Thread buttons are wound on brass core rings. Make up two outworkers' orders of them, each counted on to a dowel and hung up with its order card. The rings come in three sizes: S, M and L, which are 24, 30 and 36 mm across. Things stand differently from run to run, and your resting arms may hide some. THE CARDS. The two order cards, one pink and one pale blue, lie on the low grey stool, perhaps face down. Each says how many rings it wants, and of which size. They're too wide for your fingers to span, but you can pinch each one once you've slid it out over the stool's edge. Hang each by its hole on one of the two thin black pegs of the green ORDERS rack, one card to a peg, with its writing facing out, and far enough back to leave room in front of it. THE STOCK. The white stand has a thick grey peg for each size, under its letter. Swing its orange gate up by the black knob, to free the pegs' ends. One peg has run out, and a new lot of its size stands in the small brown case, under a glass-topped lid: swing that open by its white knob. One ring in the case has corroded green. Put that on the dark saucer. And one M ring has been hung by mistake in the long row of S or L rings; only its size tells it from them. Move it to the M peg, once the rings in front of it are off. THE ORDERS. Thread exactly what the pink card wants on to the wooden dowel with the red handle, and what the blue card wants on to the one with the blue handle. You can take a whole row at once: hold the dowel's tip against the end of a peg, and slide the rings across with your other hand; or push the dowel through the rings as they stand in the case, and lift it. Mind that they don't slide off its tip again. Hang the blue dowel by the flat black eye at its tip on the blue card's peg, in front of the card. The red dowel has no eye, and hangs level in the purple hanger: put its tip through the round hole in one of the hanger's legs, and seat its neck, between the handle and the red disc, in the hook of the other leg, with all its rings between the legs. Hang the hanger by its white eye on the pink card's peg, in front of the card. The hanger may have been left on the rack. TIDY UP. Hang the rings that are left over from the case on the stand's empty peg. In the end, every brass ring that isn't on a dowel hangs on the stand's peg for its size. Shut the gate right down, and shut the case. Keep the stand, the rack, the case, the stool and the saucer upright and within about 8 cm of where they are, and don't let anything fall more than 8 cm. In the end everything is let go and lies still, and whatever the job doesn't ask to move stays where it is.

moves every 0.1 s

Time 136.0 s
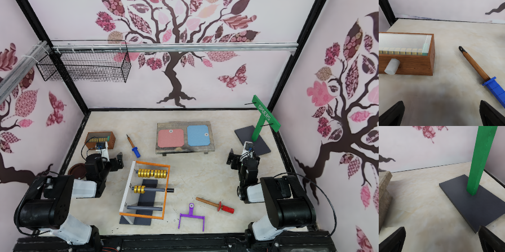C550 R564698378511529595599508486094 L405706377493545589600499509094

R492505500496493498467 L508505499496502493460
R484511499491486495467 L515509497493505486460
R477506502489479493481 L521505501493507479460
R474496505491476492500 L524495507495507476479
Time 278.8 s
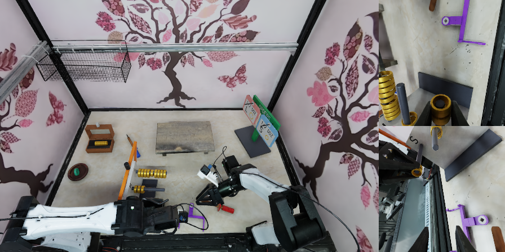C550 R509693316411537472511575565035 L474686306513587547497548412023

L498501501
L499501501
L499501501
L499501501
L499501500
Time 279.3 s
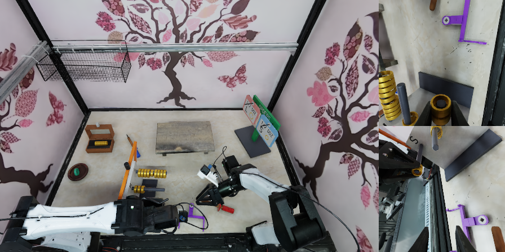C550 R509693316411537472511575565035 L474686307513587547497548412023

hold
hold
hold
hold
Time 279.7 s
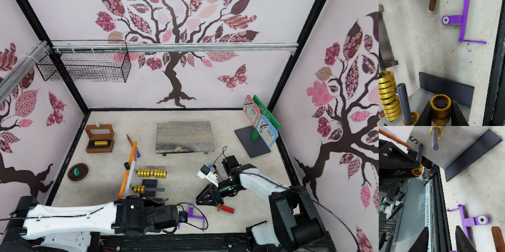C550 R509693316411537472511575565035 L474686307513587547496548412023

hold
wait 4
R505507499502498492500 L498501499
R510514497505497485500 L495501500
R513515500509496480500 L490501500
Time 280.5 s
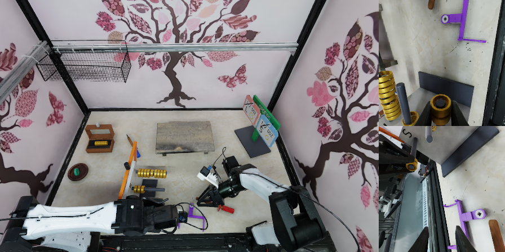C550 R510695315415544472516573566035 L474686307512588547496548412023

R514512506514495478500 L486501500
R513509509517494477500 L487499500
R514509510517493476500 L489499500
R515510509516493476500 L494500500500500500521
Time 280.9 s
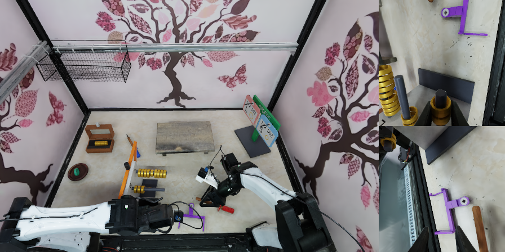C550 R514698316428565476527558577035 L470686307513587547496548412026

R516511510516494475500 L496501500500500500521
R516510511517494475500 L497501500500500500514
R516509512518495475500 L497501500
R516507514518496476500 L491496496500499502500
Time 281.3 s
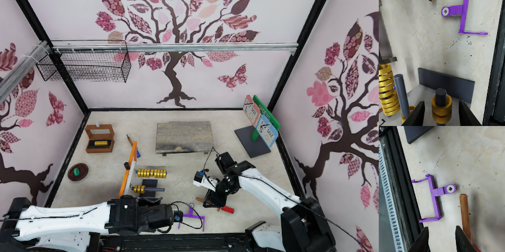C550 R518702317447583482531538587035 L470686307512588547496547412043

R517506515517497476500 L485491492499498505500
R516505515517496476500 L490477490500497502500
R514504514518496476500 L500463489502496497500
R512503513517496478500 L513454498504494490495
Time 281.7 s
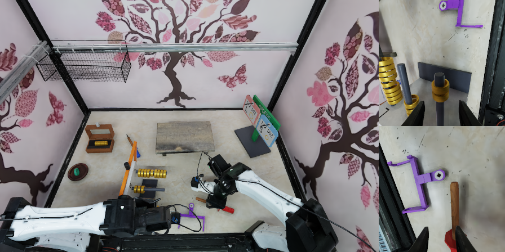C550 R522705318469595492531518593035 L468680304511588546496547412042

R511502514516498481500 L517454507506491487495
R510500515515499483500 L518458515507489487494
R506498513512499488500 L519460519507487487500
R501496510508499493500 L520459522508485487500
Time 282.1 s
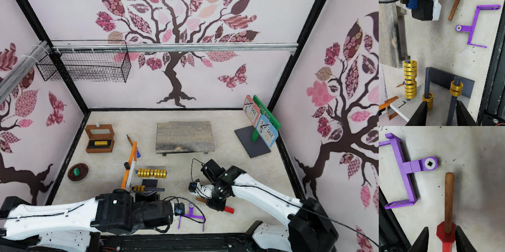C550 R525707319484599501528503596035 L474668307518584551509550414037

R498495509506500497500 L516466520507487489500
R497495508504501499500 L516465520506488487500
R496494507503501499500 L516464522506489486500
R496494507503501500500 L517462522506489485500
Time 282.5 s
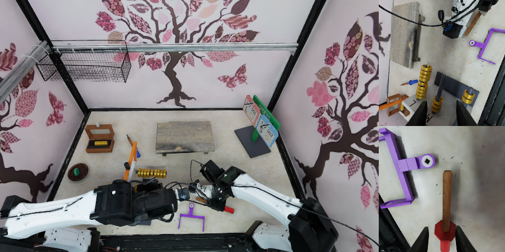C550 R525707319486599503528501596035 L479658312522580556523551417037

R496494507503501500500 L517459525505490483500
R496494507 L515459528504490481500
R496495506 L513464527503491482500
R497498504 L510464527502494479500
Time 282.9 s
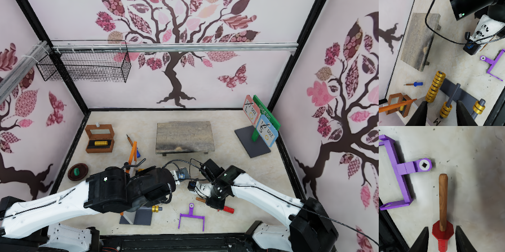C550 R524706320486599505528499596035 L480649320526575561539550422037

L507464528501496478500
L505466525500498479500
L501462525500500477500
L498460526500502475500
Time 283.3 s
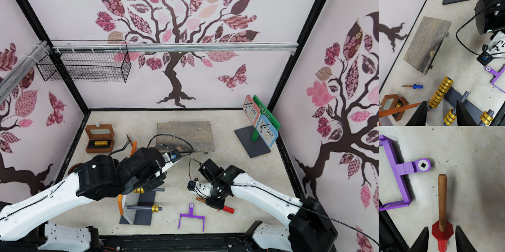C550 R524706320487599505529499596035 L477644329532573561551541424037

L497461526501502475500
L495462526501503475500
L494466525501504477500
L491469528501503477500
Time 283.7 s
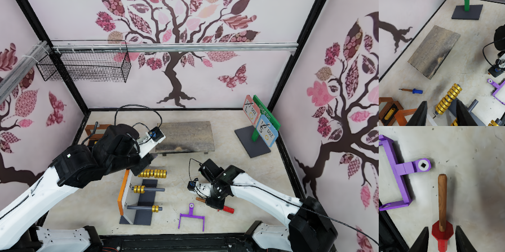C550 R524706320487599505529499596035 L469636339542567561562528427037

L500475518502505482500
L500474517503505482500
L498473521503504482500
L489470529503501480500
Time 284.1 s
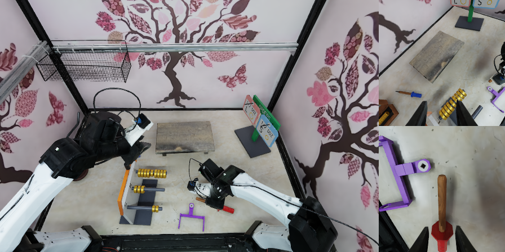C550 R524706321486599506529499596035 L463633347548563561568517429037

L494471522504502483500
L496470522506502483500
L494469525507501482500
L487467532508498481500
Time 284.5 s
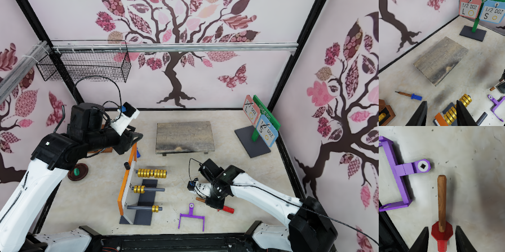C550 R524706321486599506529499596035 L455630354552557563574508433037

L494471525508500484500
L494478524507500484500
L489483526507498482500
L487486525506497483500
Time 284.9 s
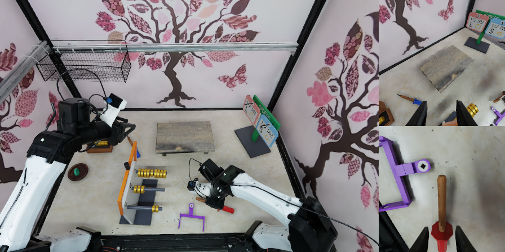C550 R524706321486599506529499596035 L448629361553551567579499438037

L485494521506495483500
L485496516508495482500
L490494511509497485500
L490497508510496486500
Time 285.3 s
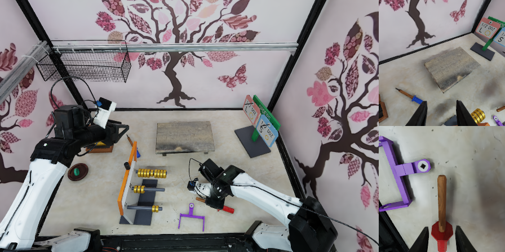C550 R524706321486599506529499596035 L441636365552547571584487447037

L493499505511496487500
L492506502510496487500
L490509501509495488500
L492509500509496489500
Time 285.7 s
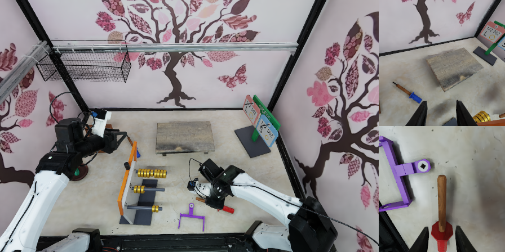C550 R524706321486599506529499596035 L436647364551543575586479453037

L493512498508497490500
L496504499508498492500
L496506499508498492500
L495509499508497492500
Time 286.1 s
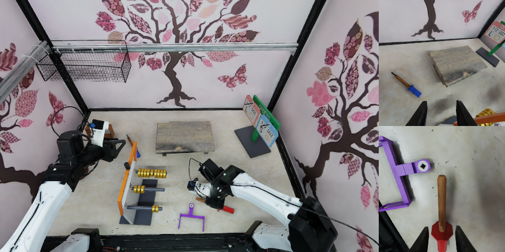C550 R524706321486599506529499596035 L433657362549542576587473459037

L492517497507496491500
L494510499507497492500
L494508500508498492500
L495506500509498492500
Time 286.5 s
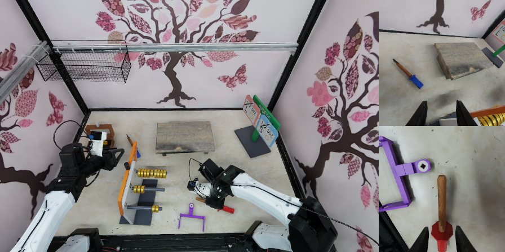C550 R524706321486599506529499596035 L429669359546542578588466466037

L495510499508498492500
L496507499508498493500
L498497503509499495500
L499492503510500496500
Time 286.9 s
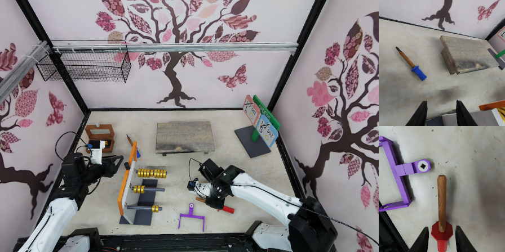C550 R524706321486599506529499596035 L427678357545541579587461471037

L500491504509500496500
L500493502508500497500
L501493502508501497500
L501491503508501497500
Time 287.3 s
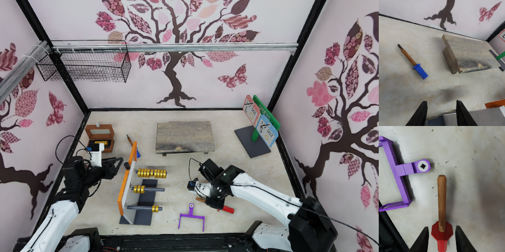C550 R524706321486599506529499596035 L426681356544540580587459473037

L501491503508501497500
L501491503507501498500
L501492502507501498500
L502490503507502498500
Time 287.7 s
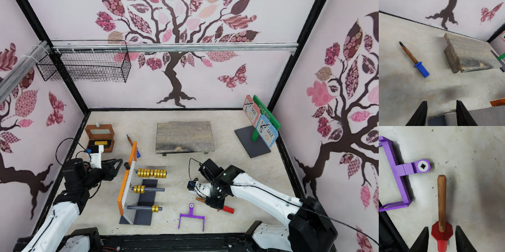C550 R524706321486599506529499596035 L425683355543540581587458474037

L502488503507502498500
L503486504508502499500
L504486504508502499500
L504486504508502499500
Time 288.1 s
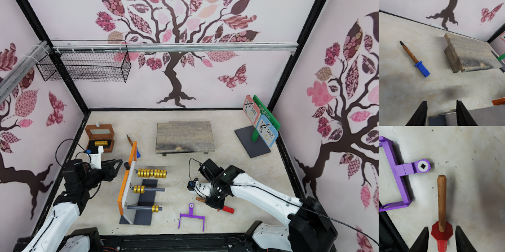C550 R524706321486599506529499596035 L425684355543539581587457474037

L504486504507502499500
L503486504507502499500
L503489503505502500500
L502493502503501500500
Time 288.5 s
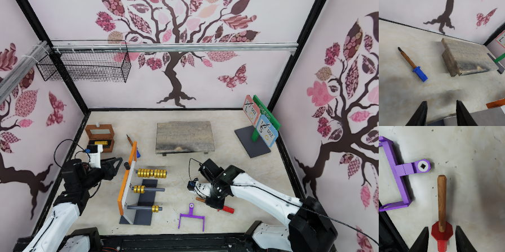C550 R524706321486599506529499596035 L425681356545535582586458471037

L501496501
L500498501
hold
hold
R497505502501500502500
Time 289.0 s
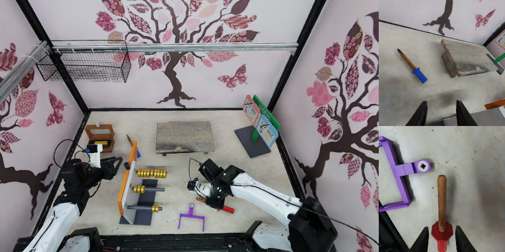C550 R524706321486599506529499596035 L425680356545534583586458471037

R494510505501500503500
R493517505
R496522502
R500521499
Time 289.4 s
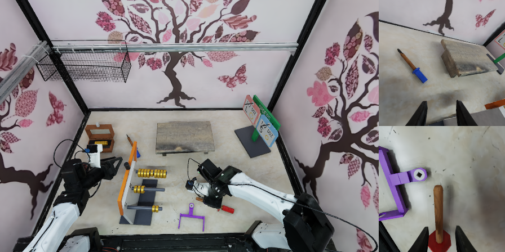C550 R522709322484598507529498596035 L425680356545534583586458471037

R501518498
R501515498
R501516497
R502516496
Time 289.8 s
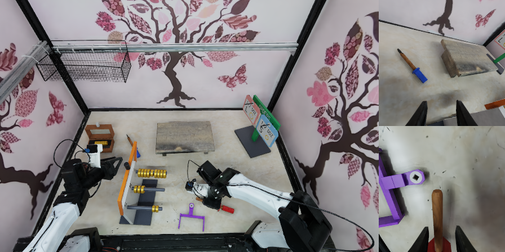C550 R521712323483598507528498596035 L425680356545534583586458471037

R502516496499500499500
R503514495498500498500
R505512494498500498500
R505510494498501498500
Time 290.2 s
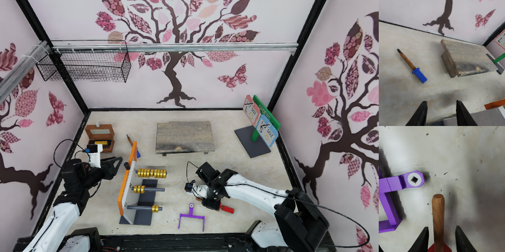C550 R521714323484598507528498596035 L425680356545534583586458470037

R506508494
R505508494
R505508494
R506508494
R506507494
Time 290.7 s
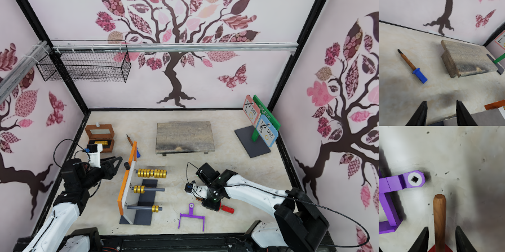C550 R521715322484599506528499596035 L425680357545534583586458471037

R505506495
R503503498
hold
hold
